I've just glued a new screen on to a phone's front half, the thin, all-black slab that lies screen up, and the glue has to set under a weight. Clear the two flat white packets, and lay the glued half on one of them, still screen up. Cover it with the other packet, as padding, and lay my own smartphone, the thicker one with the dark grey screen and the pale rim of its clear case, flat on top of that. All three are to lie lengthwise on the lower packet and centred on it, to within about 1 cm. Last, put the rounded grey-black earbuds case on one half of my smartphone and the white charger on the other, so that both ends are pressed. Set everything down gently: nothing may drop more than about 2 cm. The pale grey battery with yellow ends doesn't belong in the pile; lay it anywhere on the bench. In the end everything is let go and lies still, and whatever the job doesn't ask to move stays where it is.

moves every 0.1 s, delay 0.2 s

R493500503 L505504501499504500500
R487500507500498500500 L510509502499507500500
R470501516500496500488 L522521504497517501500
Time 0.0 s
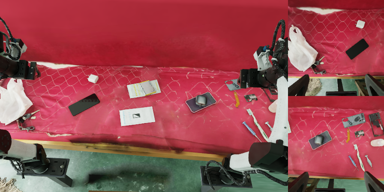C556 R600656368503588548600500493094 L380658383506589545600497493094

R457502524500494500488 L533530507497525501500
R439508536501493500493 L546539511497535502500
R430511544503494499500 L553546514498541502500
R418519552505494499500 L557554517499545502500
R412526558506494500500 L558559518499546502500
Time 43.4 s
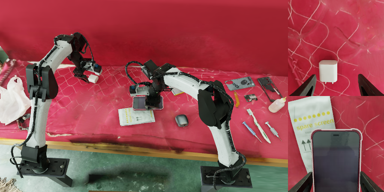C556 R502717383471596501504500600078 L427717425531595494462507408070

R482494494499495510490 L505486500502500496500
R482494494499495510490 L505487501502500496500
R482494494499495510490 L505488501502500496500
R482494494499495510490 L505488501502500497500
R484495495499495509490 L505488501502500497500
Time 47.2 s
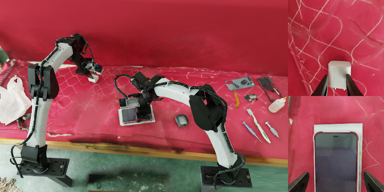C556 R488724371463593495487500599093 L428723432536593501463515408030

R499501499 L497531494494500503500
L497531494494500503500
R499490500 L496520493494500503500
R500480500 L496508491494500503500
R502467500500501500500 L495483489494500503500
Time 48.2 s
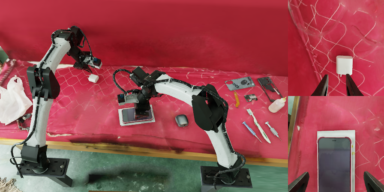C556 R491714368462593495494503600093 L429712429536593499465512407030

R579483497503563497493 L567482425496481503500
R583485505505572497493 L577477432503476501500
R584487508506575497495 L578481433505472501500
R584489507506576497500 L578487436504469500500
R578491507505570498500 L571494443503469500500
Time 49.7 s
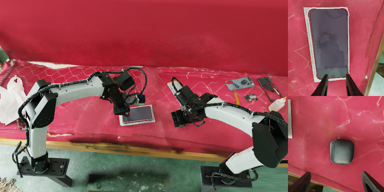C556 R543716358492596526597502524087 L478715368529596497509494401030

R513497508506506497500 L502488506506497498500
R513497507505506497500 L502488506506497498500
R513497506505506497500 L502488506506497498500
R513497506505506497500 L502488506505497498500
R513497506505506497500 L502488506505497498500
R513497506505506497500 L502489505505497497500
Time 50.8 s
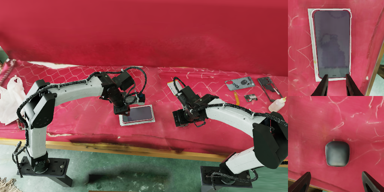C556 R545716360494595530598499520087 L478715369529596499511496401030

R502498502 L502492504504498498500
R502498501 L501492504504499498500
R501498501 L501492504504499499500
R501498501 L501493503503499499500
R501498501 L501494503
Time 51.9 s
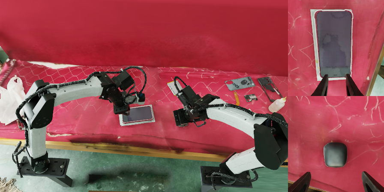C556 R546715361495595532598499519087 L478714370529596501512498401030

L502494502
L502494502
L502495501
L502497501
L502498501
L502499501
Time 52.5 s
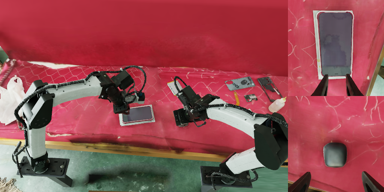C556 R546715361495595532598498519087 L478713370530595503512499401030

L502499501
R500507502 L495495508501502499500
R499513504500501500500 L488491516501504499500
R498524508500503500500 L471480535503510499540
R496533512499503500500 L454469552503515499540
R496538513499503499500 L437461568504521499540
R496536512499503499500 L427462572503527500521
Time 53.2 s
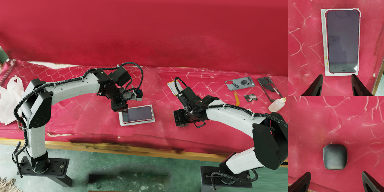C556 R546720362495594532598499518087 L472709381531595506510503401069

R495527510 L423478568501532502512
R496521508 L424500562497535505500
R498516505 L432529547493535506500
R499513502 L441543535491533505500
R500511501 L459556514489528502500
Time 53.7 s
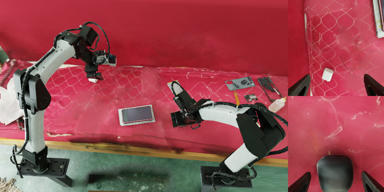C556 R545729365496594533599499515087 L442691420534593515488520403090

R501510500 L473562502489522500500
R501510499498500499460 L486555490489516499500
R502510498498500498460 L492546489490511498500
R502509498498500498478 L498537494493508497500
R502509498498500498487 L497531497494505497500
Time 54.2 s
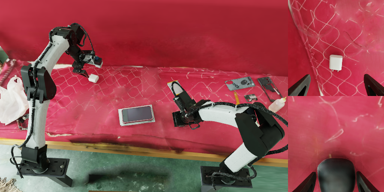C556 R544729365495594534599500515060 L429706426531595503467513406090

R502498498498500498487 L498526497494504497500
R502487498498500498487 L499524496494503497500
R501455498498500498490 L500522494493503497500
R500424500 L500522493493502497500
R490417503500492500490 L500521493493502497500
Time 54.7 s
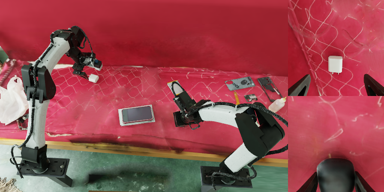C556 R545727364497595532599498515060 L428708427531595504465515408090

R486432499498485498490 L500520493493502497500
R477470491494470494490 L500517494493502497500
R465493489492457492490 L500517494493502497500
R445499493492442493490 L500516494493502497500
R429494497493432496490 L500517494493502497500
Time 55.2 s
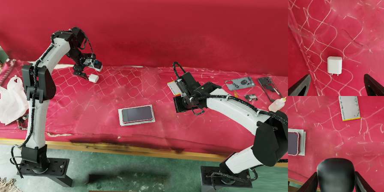C556 R539701370490592538595498530060 L428709427531595503465515408090

R421488500495426499490 L500516494493502497500
R419488498495423500490 L500517494493502497500
R425501494495426499490 L500517494493502497500
R431514489494429499490 L500516494493502497500
R446532484493440498490 L500517494493502497500
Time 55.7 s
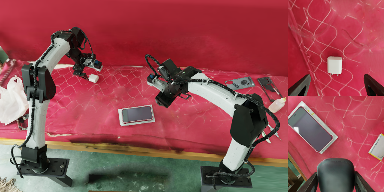C556 R512697377472594521546494589060 L428709427531595503465515408090

R457542482492449499490 L500517494493502497500
R472538481493464500490 L500517494493502497500
R481528482493476501490 L500517494493502497500
R486514484494485503490 L500517494493502497500
R488509485494489503490 L499516494493502498500
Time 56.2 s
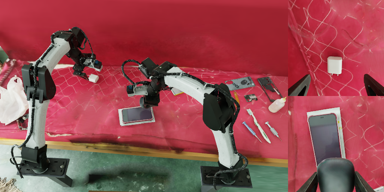C556 R499709377471596503495496600060 L428710427532595503464515408090

R489509485493491503490 L499513494494501499500
R489509485493493502490 L500506494496501499500
R489509486493493502490 L501499495
R490509486493494502490 L500498495
R490509486493494502490 L500499495
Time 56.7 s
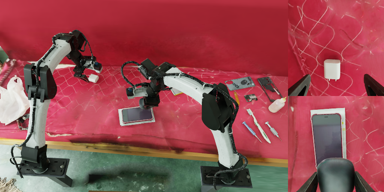C556 R499709377470595502491495600060 L428714426534594499464512408090

R490509486493494502490 L500499495
R490509486493494502490 L499499495
R490509486493494502490 L499499495
R490509486493494502490 L499499495
R490509486493494502490 L499499495
R491509487493495502490 L499499495
R493506491495497502490 L499499495
R495500495497498502490 L499499495
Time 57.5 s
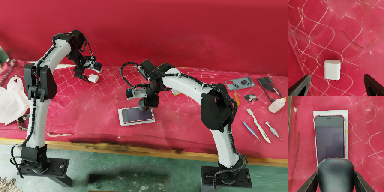C556 R497711375469595498488498599060 L428714426534594499463512408090

R497497498 L499499496
R498497499 L500499497
R498497499
R498497499
R499497499
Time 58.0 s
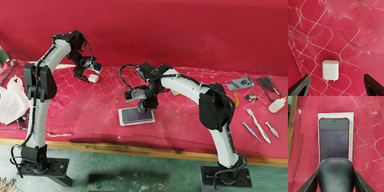C556 R496712374468595496486500599060 L428714425534594497463510407090

R499498499
R499497499
R499497499
R499497499
R499497499
R499498499
R499498500
R499498500
R499498500
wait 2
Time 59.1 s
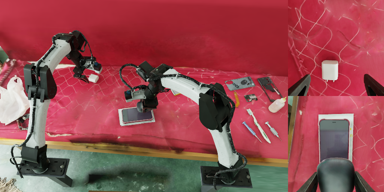C556 R496711374467594495486500599060 L428714425534594497463510407090

hold
hold
hold
hold
hold
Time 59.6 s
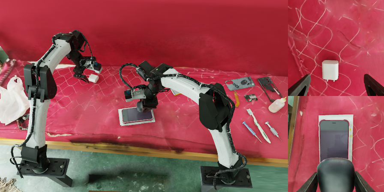C556 R496711374468594495486500599060 L428713425534594497463510407090

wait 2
R502503500501501500490 L500500503
R503506499 L499500505
R506513497501503500490 L498505511
R509518496501505499490 L497514513
R507517498502505501490 L496529512496500501500
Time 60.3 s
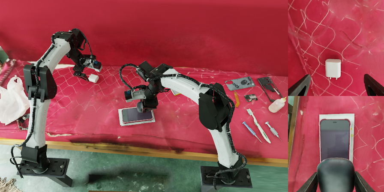C556 R497713373469595493486502599060 L429710428535594500463514408090

R503509503505505503490 L495539509495501501500
R499503507506504504490 L496542504495501501500
R498500508506504504490 L497541504497501501500
R498501508506503504490 L498532504
R500504506505503503490 L498530505
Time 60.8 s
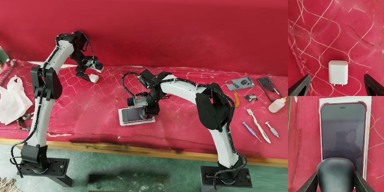C556 R499722371470595492487505599060 L428721431534594496463509408090

R501504505504503502490 L498526506
R501504505504503501490 L498524506
R502503504503503501520 L498520505
R503503503503503500520 L498516505
R503503503503503500515 L498511505
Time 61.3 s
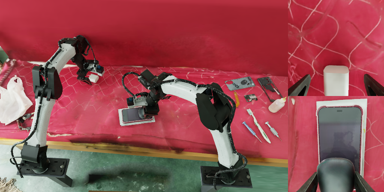C556 R498722371468595494487502599063 L428727431534594495463508408090

R503501503503503500500 L498510504
R503501503502503500500 L498510504
R504501503502503500500 L498510503
R504500503502503500500 L498510503
R504499503502503500500 L498510503
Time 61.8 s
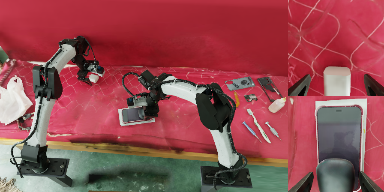C556 R498723372468595494487502599078 L429727431534594495463509408090

R504483503502503500500 L498510503501500500460
R504468503502503500500 L498510503501500500460
R507446504503503500500 L498510503501500500460
R511429503503503501500 L498510502501500500479
R539436501502503502500 L496499499501500500488
R566447497501503503500 L495488495501500501488
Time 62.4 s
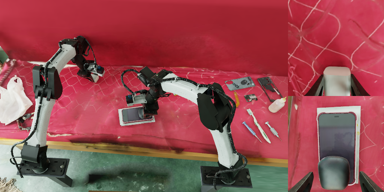C556 R497714373467594495487501599078 L429727431534594496463509408042

R594467497499503504500 L495464491500500501488
R606483497498501504500 L494439486
R587493495499498504500 L504432483501498501490
R564496492500496504500 L515436479501495501490
R533496490501494504500 L533459458497490502490
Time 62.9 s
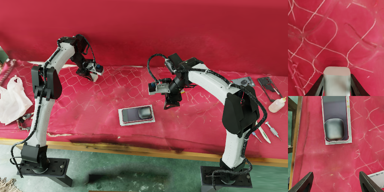C556 R529701376463593497496502600078 L428718431535594497463511408042

R513495487501494503500 L550475443495486502490
R505494488501496502500 L567484428496482503490
R504494489 L577483433503478502490
R505495489 L578484435506474501490
R505495489 L577484437506471499490
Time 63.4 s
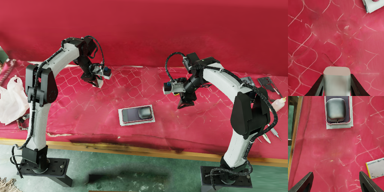C556 R536701375460592496491501600078 L446712403530594487472496404042

R505495489 L570489444506470498490
R505494490 L565493450505470498490
R505494490 L550497465505473497490
R504494492 L540498478505476497490
R504497494 L524496494506481496490
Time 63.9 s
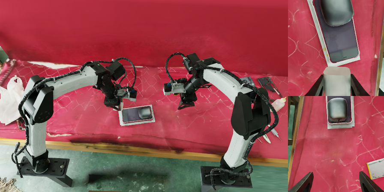C556 R536701374460592496491501600078 L473713371527596492493493400042

R504498494 L513494507507485496490
R504498494 L507493512508489496490
R504498494 L505491511508493496490
R504498494 L505489510507495496490
R503497495 L505488510507496496490
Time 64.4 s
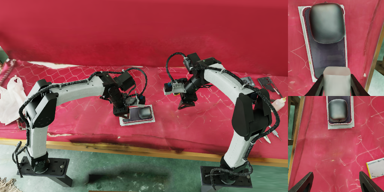C556 R536701374460591496490500600078 L478716367527596495507493400042

R501497497 L505488509507497496490
R500499498 L505488509507497496490
L505488509507497496490
L505488508507497496490
L505488508507497496490
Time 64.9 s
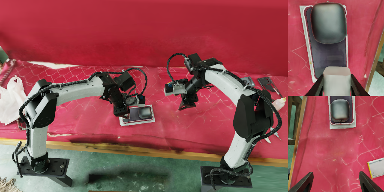C556 R537700373460591495490501600078 L478716368528596496508493401042

L504488508507497496490
L504488508507497496490
L504488508507497496490
L505487508507497496490
L505487508507497496490
L504487508507497496490
L504487509507497496490
L504487509507498496490
L505487508507498496490
L505487508507498496490
L505487508507498496490
L504487508507498496490
L505487508507498496490
L504487508507498497490
L503489507506498497490
